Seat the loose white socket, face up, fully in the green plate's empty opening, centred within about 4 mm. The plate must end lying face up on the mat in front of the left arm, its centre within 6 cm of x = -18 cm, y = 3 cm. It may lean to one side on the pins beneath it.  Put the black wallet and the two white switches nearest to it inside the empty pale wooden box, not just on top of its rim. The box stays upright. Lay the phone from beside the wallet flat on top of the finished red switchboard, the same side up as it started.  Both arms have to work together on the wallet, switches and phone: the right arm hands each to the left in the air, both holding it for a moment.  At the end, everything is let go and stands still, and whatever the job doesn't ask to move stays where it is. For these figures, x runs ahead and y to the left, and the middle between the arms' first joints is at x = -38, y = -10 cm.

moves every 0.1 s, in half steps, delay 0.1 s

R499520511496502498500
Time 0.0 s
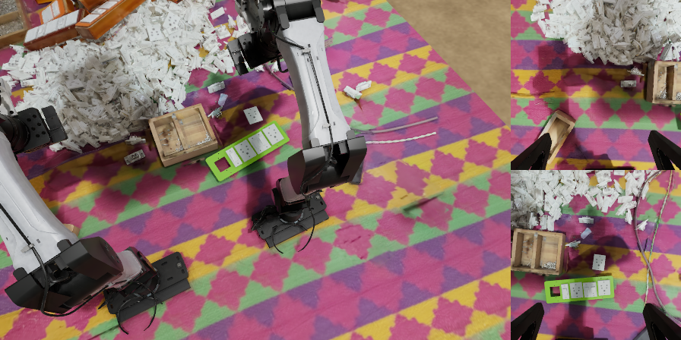C565 R502640383476586544589501546095 L394640331480588542590500544094

R493576535483506494500
R488652559468510488500
R488720568456516480500
R492748552455518477500
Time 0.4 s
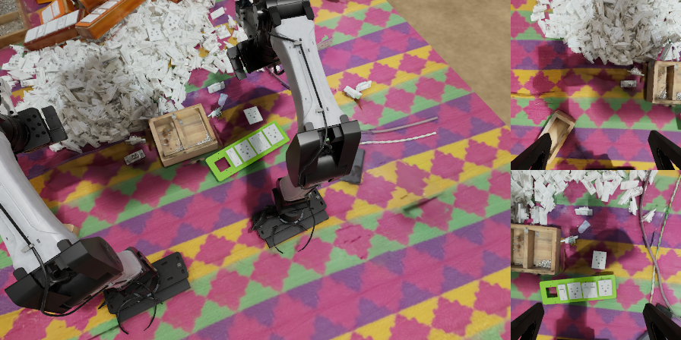C565 R501655387481592533590503543095 L394640331480588542590500544094

R497720528464518477500
R503646517483514485500
R500566518500510491500
R499514520506506496500
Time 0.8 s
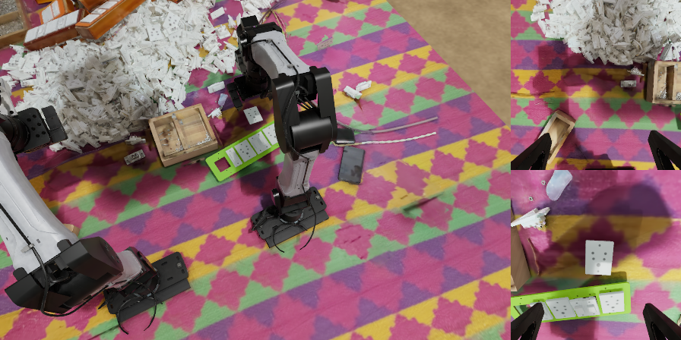C565 R501690389493599510593502537095 L394640331480588542590500544094

R498498513505504498500
hold
hold
hold
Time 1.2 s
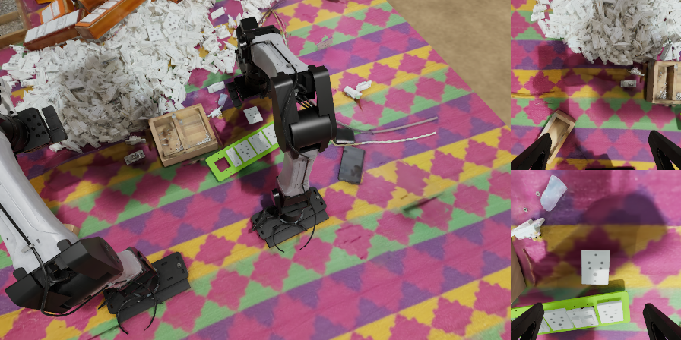C565 R501691391494599514593501536095 L394640331480588542590500544094

R500500496
R500500496
R500500496
hold
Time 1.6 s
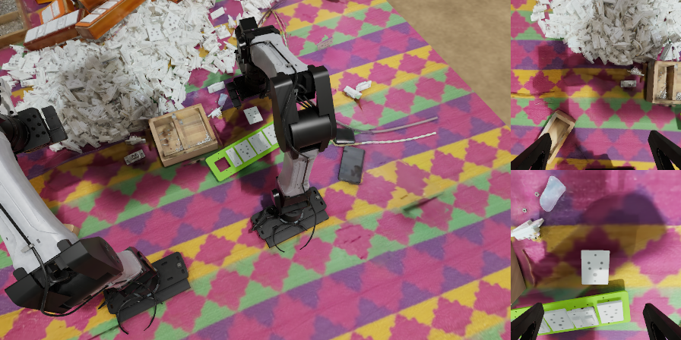C565 R501691391494599514594500535095 L394640331480588542590500544094

hold
hold
hold
hold
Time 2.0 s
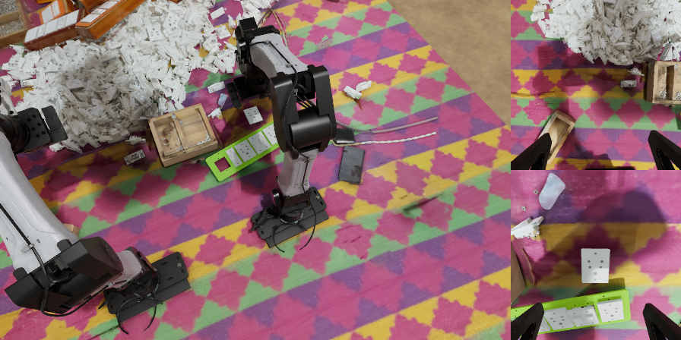C565 R501691391495599514594500535095 L394640331480588542590500544094

hold
hold
hold
R499528506500500500467
R497550510500500500467
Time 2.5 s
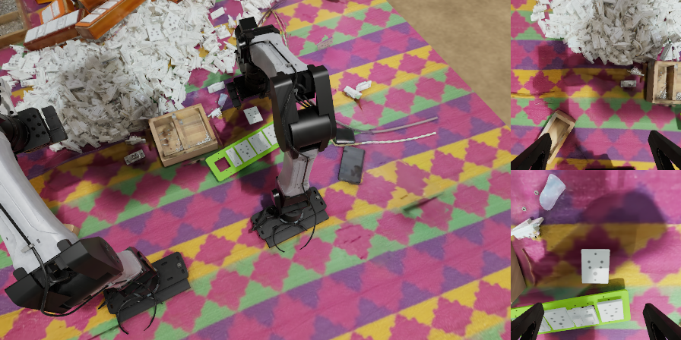C565 R501691391495599514594500535087 L394640331480588542590500544094

R497562510500500500482
R498564508
R497554510
R496544512
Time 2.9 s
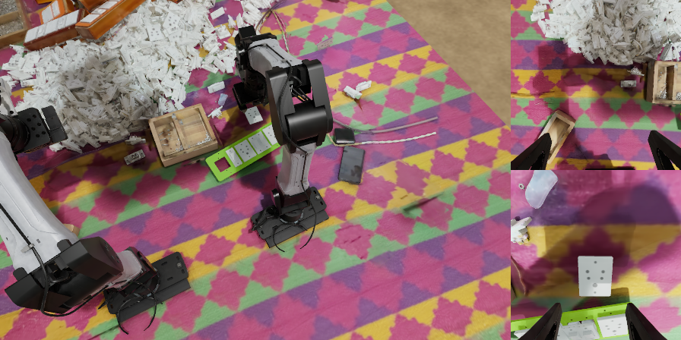C565 R501698391495599511594500535062 L394640331480588542590500544094

R498540508
R499534506
R499526502
R500524500
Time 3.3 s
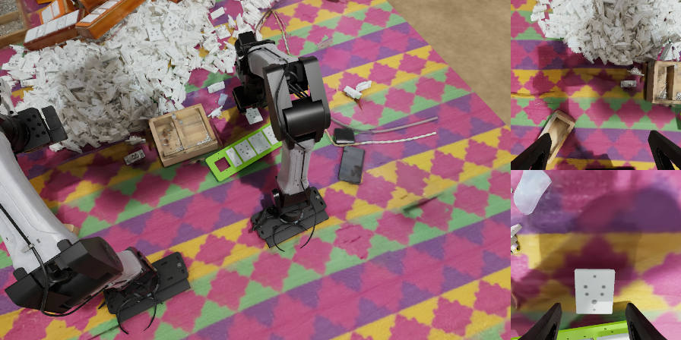C565 R500703393495599513594500535062 L394640331480588542590500544094

R501526498
R502530496
R502532496
R502524496
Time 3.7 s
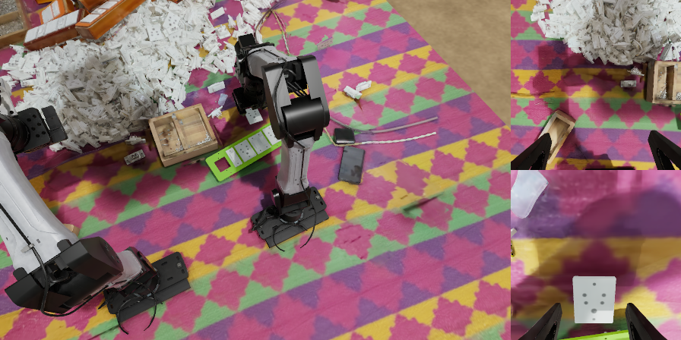C565 R500706394495599514594500535062 L394640331480588542590500544094

R502518496
R503512495
R502512492
R502512492
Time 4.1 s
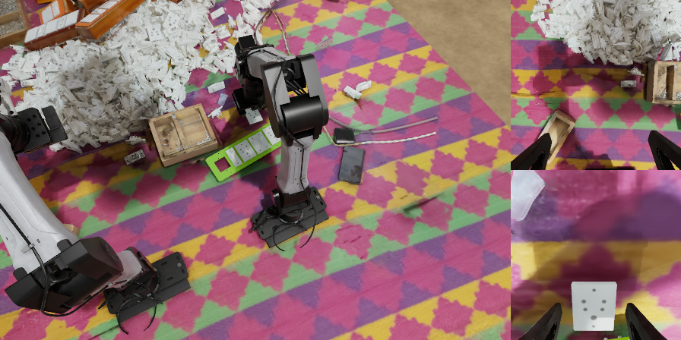C565 R500707394495599514594500535062 L394640331480588542590500544094

R503512490
R502510492
R502506496
hold
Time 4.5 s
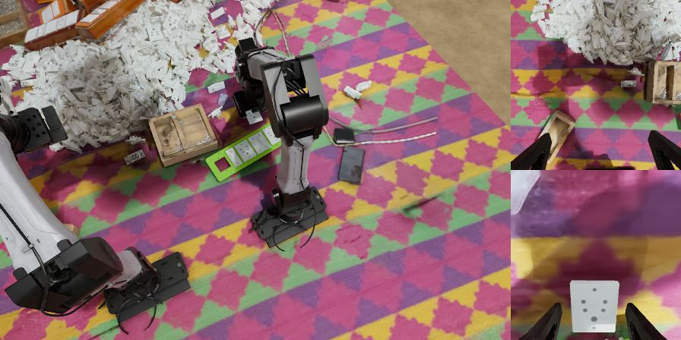C565 R500708393495599513594500535062 L394640331480588542590500544094

hold
hold
hold
hold
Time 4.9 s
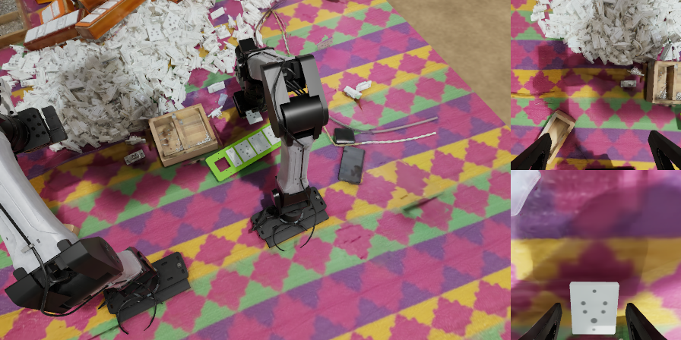C565 R500708393495599514594500535062 L394640331480588542590500544094

R501500498500500500467
R500500500500500500467
R500500500500500500482
R500498500500500500487
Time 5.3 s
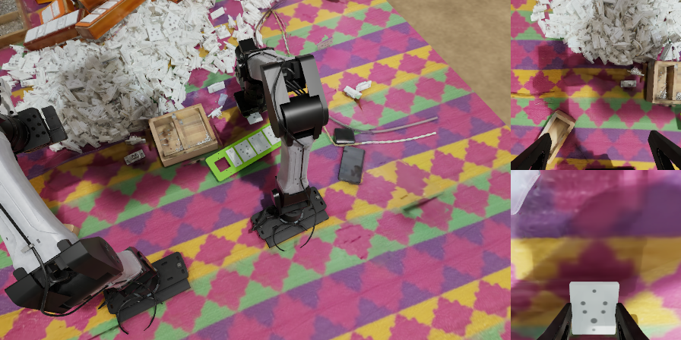C565 R500709393495599513594500535042 L394640331480588542590500544094

R500498500500500500487
R500498500500500500487
R500474500
R500450500
R490418484502496501490
R478392469506494501490
R467406441508490502490
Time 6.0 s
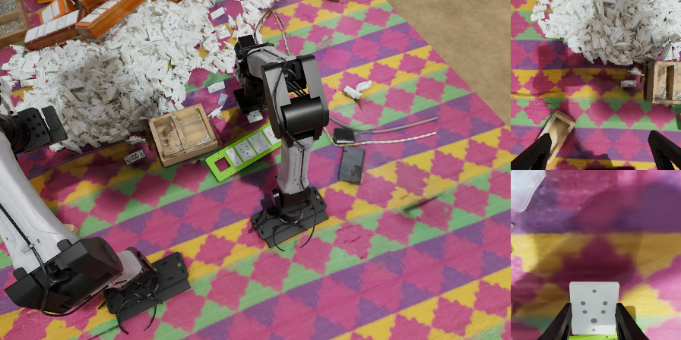C565 R499704392495599512593500536042 L394640331480588542590500544094

R462434425506490501490
R466468413503492499490
R483490433
R484494435501498498490
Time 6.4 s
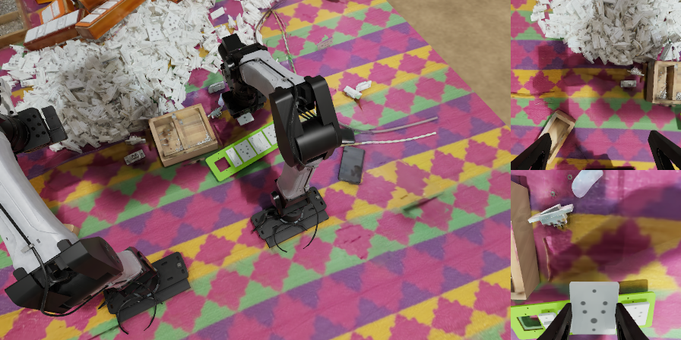C565 R492694381493598516590499543042 L394640331480588542590500544094

R477490439504498500490
R468488425508494502490
R474486446507496504490
R475488447507498504490
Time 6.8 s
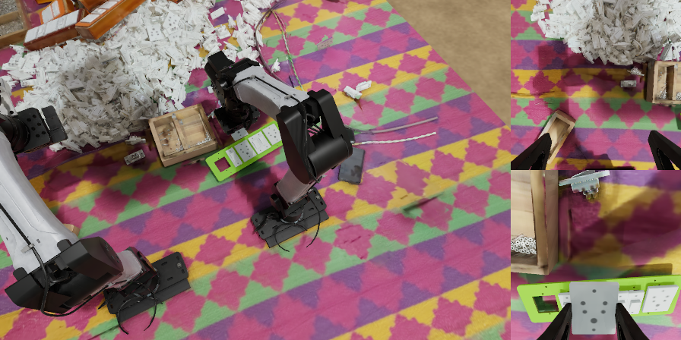C565 R488694370493598516587499549042 L394640331480588542590500544094

R474492442505498503490
R470494431505496503490
R475492447504498505490
R486502461504504505490
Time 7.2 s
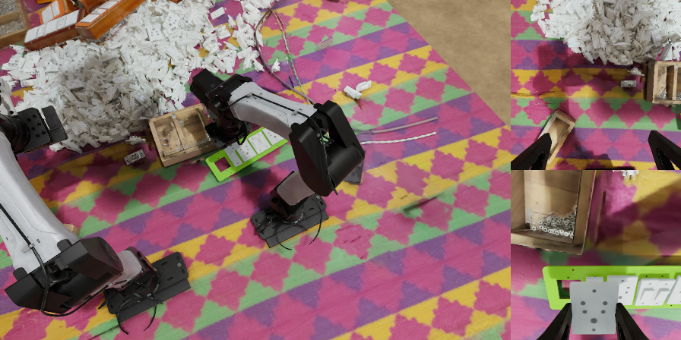C565 R483694359490598517584499554042 L394640331480588542590500544094

R490512472505504503490
R487518473505502503490
R484512483506502505490
R482506491508504506490
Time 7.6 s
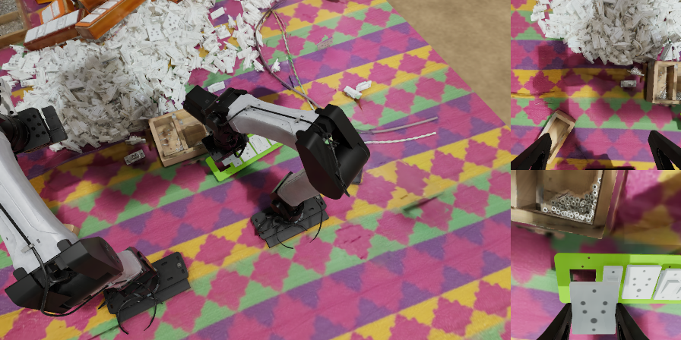C565 R481697353491598516584499555042 L394640331480588542590500544094

R485502495508504506490
R487500495508502506490
R489498499508502506490
R491500504506502505490
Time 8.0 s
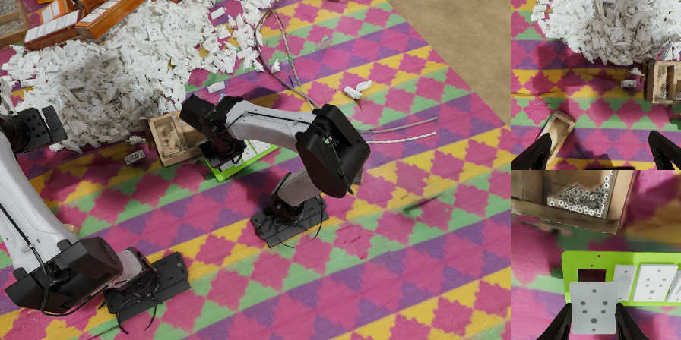C565 R480699350490598517584499555042 L394640331480588542590500544094

R492504507506502505490
R494506508506502505490
R496504507504502505490
R494498508504502505490
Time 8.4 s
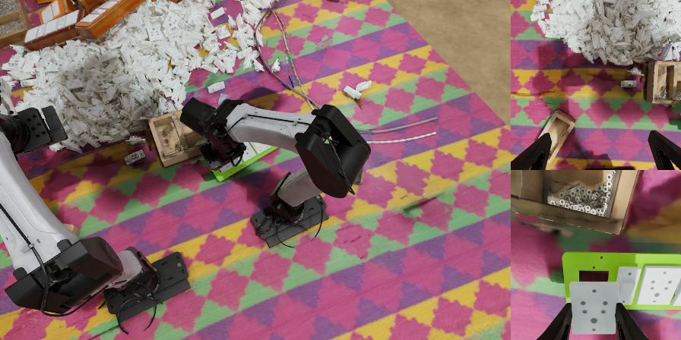C565 R479701350490598518584499555042 L394640331480588542590500544094

R494494508504502505490
R496494507
R496494507
R496494507
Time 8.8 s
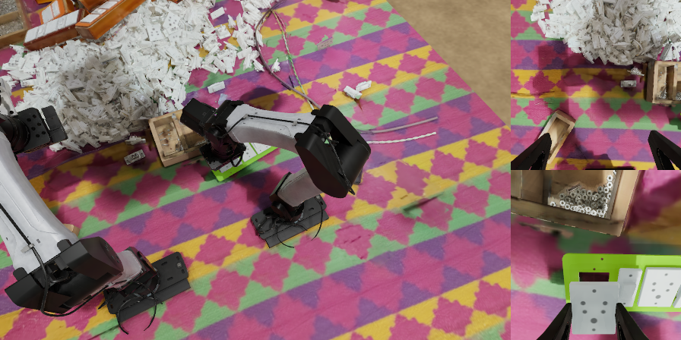C565 R479701350489598518584499555042 L394640331480588542590500544094

R497494505
R497494505
R498496504
R499496502
